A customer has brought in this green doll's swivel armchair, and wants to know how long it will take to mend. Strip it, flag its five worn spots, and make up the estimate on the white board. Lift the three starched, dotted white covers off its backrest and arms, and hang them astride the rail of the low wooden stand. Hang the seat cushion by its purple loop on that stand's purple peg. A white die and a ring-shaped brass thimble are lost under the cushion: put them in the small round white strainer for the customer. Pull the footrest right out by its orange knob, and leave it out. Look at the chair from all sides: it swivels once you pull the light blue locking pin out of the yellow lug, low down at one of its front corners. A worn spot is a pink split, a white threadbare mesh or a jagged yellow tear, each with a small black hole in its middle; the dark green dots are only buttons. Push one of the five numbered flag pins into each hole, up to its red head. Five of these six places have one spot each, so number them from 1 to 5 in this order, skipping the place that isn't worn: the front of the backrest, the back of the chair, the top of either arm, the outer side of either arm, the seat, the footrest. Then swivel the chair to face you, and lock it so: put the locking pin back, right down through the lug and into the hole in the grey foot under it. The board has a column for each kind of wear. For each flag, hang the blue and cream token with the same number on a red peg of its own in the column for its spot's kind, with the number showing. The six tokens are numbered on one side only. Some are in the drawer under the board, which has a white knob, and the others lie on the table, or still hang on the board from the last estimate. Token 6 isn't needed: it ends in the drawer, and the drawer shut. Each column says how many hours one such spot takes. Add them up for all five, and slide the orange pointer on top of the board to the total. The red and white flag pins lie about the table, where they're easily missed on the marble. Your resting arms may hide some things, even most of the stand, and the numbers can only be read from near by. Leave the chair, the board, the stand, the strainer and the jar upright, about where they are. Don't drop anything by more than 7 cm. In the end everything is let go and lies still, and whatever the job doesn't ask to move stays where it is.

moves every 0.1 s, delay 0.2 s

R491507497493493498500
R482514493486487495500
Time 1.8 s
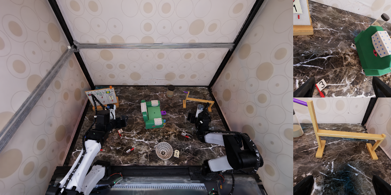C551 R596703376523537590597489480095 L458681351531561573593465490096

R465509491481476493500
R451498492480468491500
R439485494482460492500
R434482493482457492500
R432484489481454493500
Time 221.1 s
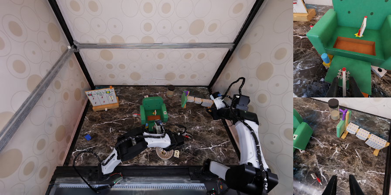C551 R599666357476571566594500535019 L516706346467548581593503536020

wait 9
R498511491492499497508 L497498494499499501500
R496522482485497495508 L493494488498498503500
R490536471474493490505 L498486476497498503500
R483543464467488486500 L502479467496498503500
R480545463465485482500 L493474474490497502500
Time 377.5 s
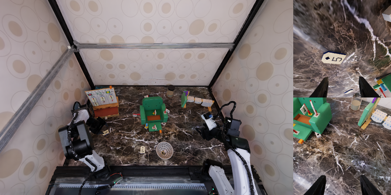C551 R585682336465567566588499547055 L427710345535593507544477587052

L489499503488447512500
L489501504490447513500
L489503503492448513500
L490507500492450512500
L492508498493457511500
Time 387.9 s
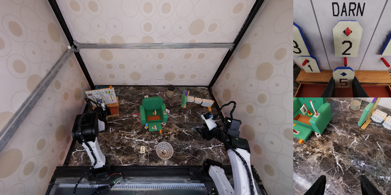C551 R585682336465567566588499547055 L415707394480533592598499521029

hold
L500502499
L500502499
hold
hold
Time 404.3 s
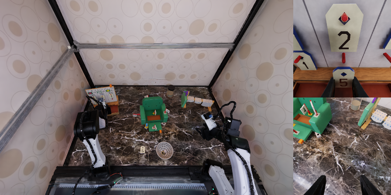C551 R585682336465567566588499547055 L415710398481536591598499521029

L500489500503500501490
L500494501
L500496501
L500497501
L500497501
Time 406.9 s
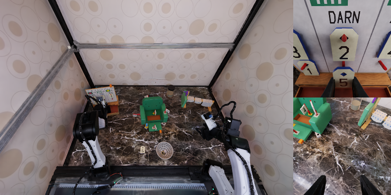C551 R585682336465567566588499547055 L415706399481532593598499521029

L499507506
L499509505
L499511505
L499512505
L499512505
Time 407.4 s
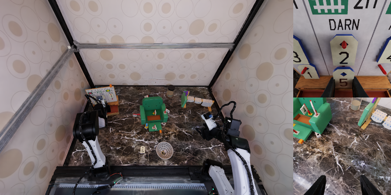C551 R585682336465567566588499547055 L414705400481531593598499521029

L499513504
L499514503
L499514503
L500512502
L500511501
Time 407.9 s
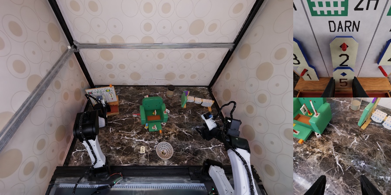C551 R585682336465567566588499547055 L414705401481530593598499521029

L500510499
L501508499
L500506499
L500505499
L500504499
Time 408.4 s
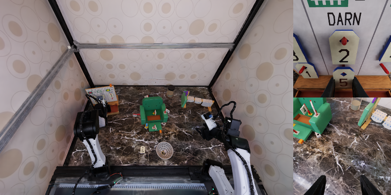C551 R585682336465567566588499547055 L414706402481531593598499521029

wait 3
L501498496
L501496493
L502496492
L502496492
L502496493
L501492495
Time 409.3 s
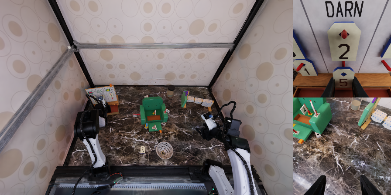C551 R585682336465567566588499547055 L414709401481534592598499521029

L501487498504500502490
L501486498504500502490
L500485499505500502490
L500485501505500502490
L500488502504500502490
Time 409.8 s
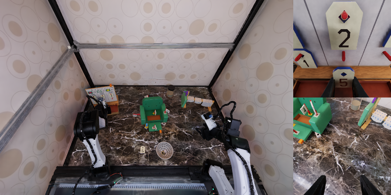C551 R585682336465567566588499547055 L415710399481536591598499521029

L500494501
hold
hold
hold
hold
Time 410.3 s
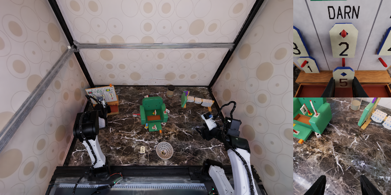C551 R585682336465567566588499547055 L414707400481533593598500521029

L500502500
L501503501
L501503501
L500503502
L499504502
L499504503
L499504503
L500504504
L500504505
L499504505
L499504506
L499505506
L499505507
L498506507
L498506507
L499508507
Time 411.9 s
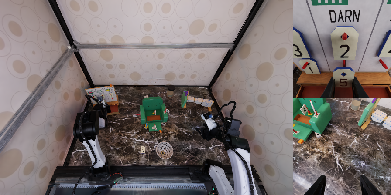C551 R585682336465567566588499547055 L414706400480531593598501521029

L500509506
L499510506
L499511506
L499511507
L499512506
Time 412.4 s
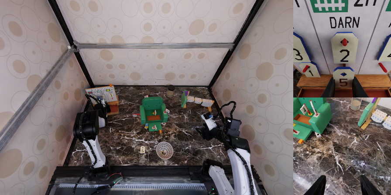C551 R585682336465567566588499547055 L414705401480530593598500521029

L499513505
L499514504
L500513504
L500512503
L500508502
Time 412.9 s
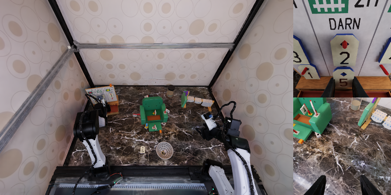C551 R585682336465567566588499547055 L414706402480531593598501521029

L500507501
L500507500
L501506499
L501506499
L501505499
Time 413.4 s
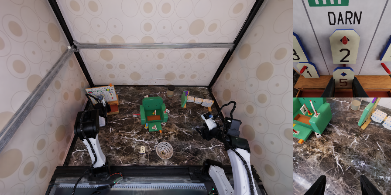C551 R585682336465567566588499547055 L414706403480531593598501521029

L500505499
L500505499
L501504499
hold
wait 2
L500498496
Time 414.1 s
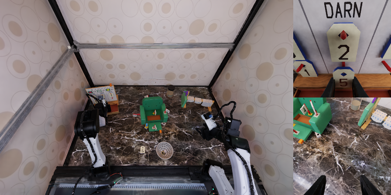C551 R585682336465567566588499547055 L414708403480532593598500521029

L501497493
L503496491
L503496491
L501496492
L501489497
L500483500505500501490
L500482501506500501490
L500482501506500501490
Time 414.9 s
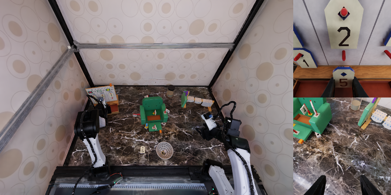C551 R585682336465567566588499547055 L414711400481537591598501521029

L500482501506500501490
L500483502506500501490
L500487502505500501490
L500493501
hold
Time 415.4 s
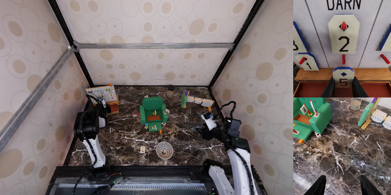C551 R585682336465567566588499547055 L414707401480533592598500521029

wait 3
L501502500
L501503501
L501503501
L501503502
L501504502
L500504503
L500504504
L500504504
L500504505
L500504506
L500504506
L499504507
L499505507
L499506507
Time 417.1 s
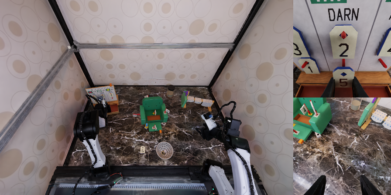C551 R585682336465567566588499547055 L414706401480531593598501521029

L499508506
L500509506
L500509506
L499510507
L499511507
L499512507
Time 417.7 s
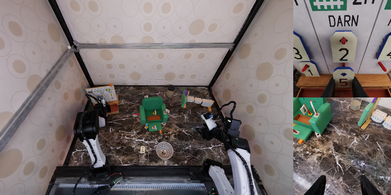C551 R585682336465567566588499547055 L414705402480530593598501521029

L500513506
L500513505
L500513504
L500513504
L500513504
L500512503
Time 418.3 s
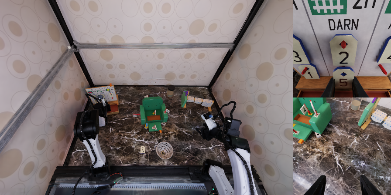C551 R585682336465567566588499547055 L414705403480530593598501521029

L500509502
L501508501
L501507500
L501506499
L501505499
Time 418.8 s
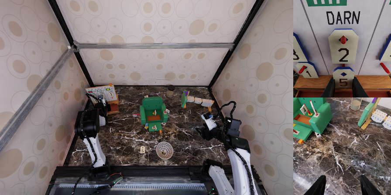C551 R585682336465567566588499547055 L414707404480530593598501521029

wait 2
L501499496
L502498494
L502496491499500499490
L502497492
L501497492
L501495494
L500490496
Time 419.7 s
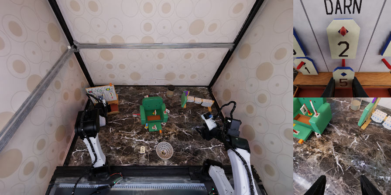C551 R585682336465567566588499547055 L414710403480535592598501521029

L500487497504500500490
L500486497504500500490
L500485499504500500490
L499485501505500500490
L499490501504500500490
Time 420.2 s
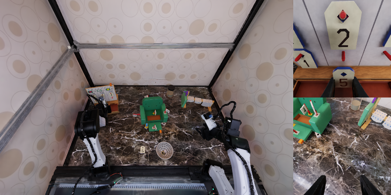C551 R585682336465567566588499547055 L414710401480536591598501521029

L499496501
hold
hold
hold
hold
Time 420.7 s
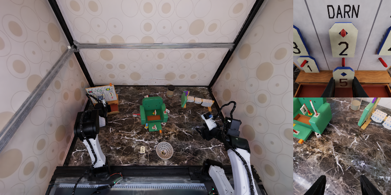C551 R585682336465567566588499547055 L414707402480532592598500521029

hold
L500502500
L500502500
L499502501
L498503502
L498502503
L499503505
L498503505
L498503506
L498503505
L499504505
L499505504
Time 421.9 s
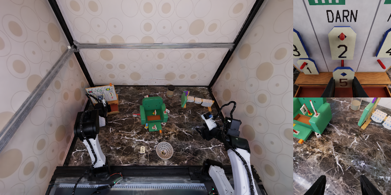C551 R585682336465567566588499547055 L414706403481531593598500520029

L499505504
L499505503
L499505501
L499504500
L500503500
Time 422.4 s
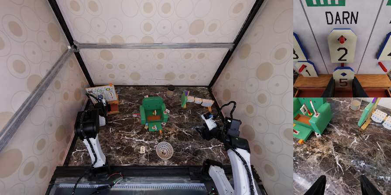C551 R585682336465567566588499547055 L414706404481531593598500520029

L500503500
L500502500
hold
hold
hold
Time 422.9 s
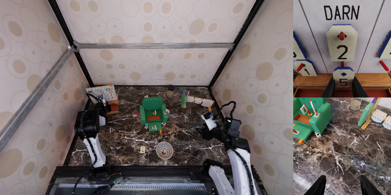C551 R585682336465567566588499547055 L414707404481532593598500520029

hold
L499500500
L498501500
L498501500
L498501500
L498499501
L497499503
L497500504
L497500505
L498500504
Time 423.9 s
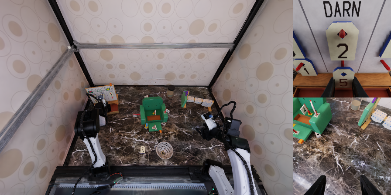C551 R585682336465567566588499547055 L414708404481533593598500520029

L499501502
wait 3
L500501501
L499501503
L499501505501500500490
L499502506
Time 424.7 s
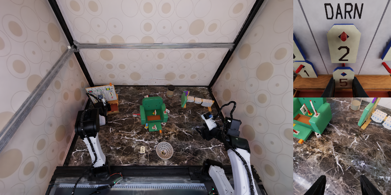C551 R585682336465567566588499547055 L413708405481532593598500521029

L499502505
L499501505
L499501503
L500500501
hold
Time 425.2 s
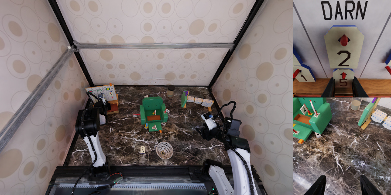C551 R585682336465567566588499547055 L413708408480531593598500521029

hold
L500500500500500500514
L500500500500500500510
L500500500500500500509
hold
hold
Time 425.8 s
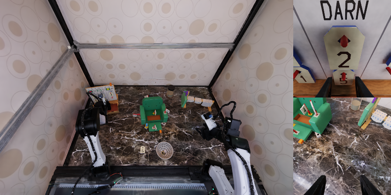C551 R585682336465567566588499547055 L413708408480531593598500521039

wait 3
L501496494502499501500
L502492489503499501500
L507490467503499501500
L511486448503500501500
L514484438504500501500
L514482439506500501500
L512492450504499501500
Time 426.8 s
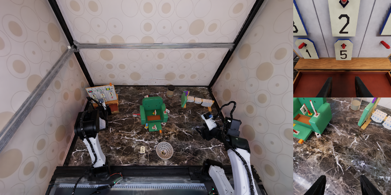C551 R585682336465567566588499547055 L416712392481537591598500521039

L510501457501499501500
L506502473500499500500
L504502483500500500500
L502495493
L502492497503500501500
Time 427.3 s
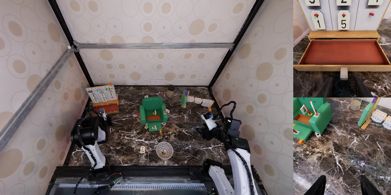C551 R585682336465567566588499547055 L419717375481541589598500521039

L501492498503499501500
L501492498503499501500
L501492498503500501500
L502493497
L501493498
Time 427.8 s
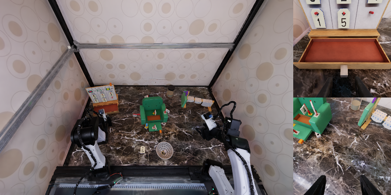C551 R585682336465567566588499547055 L419716375481540589598500521039

L501493500
L500493501
L500496501
hold
hold
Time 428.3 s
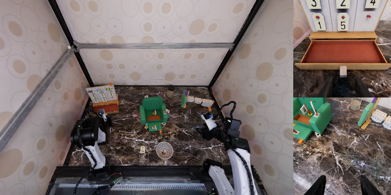C551 R585682336465567566588499547055 L420714375481538591598500521039

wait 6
L499505505
L498509509
L498509510
L498510512500500499500
L498507511
L498507512
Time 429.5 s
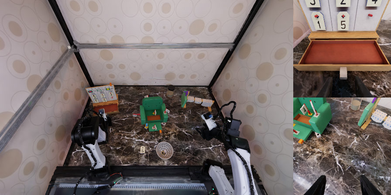C551 R585682336465567566588499547055 L419716376481539590598500521039

L498507510
L498507510
L498508510
L498507510
L498506507
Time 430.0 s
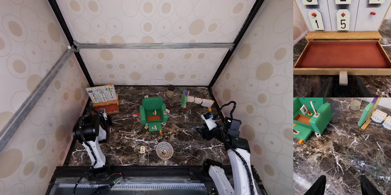C551 R585682336465567566588499547055 L419718379481538590598500521039

L499505505
L499504504
L499505503
L499505503
L499505503
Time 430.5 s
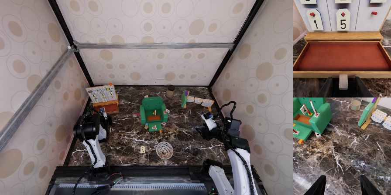C551 R585682336465567566588499547055 L419718380481538590598500521039

L499504503
L499501502
hold
hold
hold
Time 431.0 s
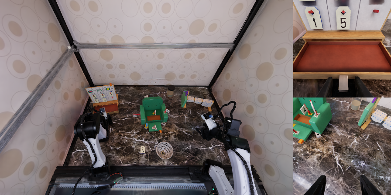C551 R585682336465567566588499547055 L419719381481538590598500521039

hold
L501501500500500500461
L501501500500500500461
L500501500500500500484
L500501499500500500487
L500500500500500500487
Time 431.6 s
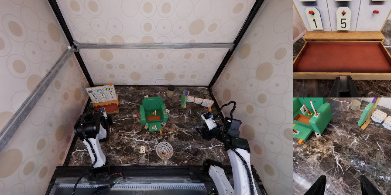C551 R585682336465567566588499547055 L418719381481538590598499521014

L500500500500500500487
L500500498
L501500497
L501500496
L501501496
L501501493
L502501491
L502501489
L502500487
L503500485
L503501484
L502500487
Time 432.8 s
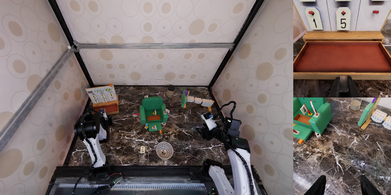C551 R585682336465567566588499547055 L419719379481537591598499521014

L502500487
L503500487
L503500487
L502500488
L502500488
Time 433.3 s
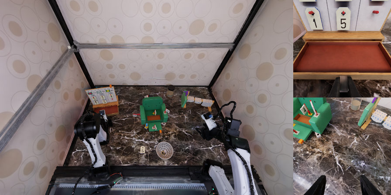C551 R585682336465567566588499547055 L420720376481537591598499521014

L502500488
L502500489
L502500490
L501500492
L501500492
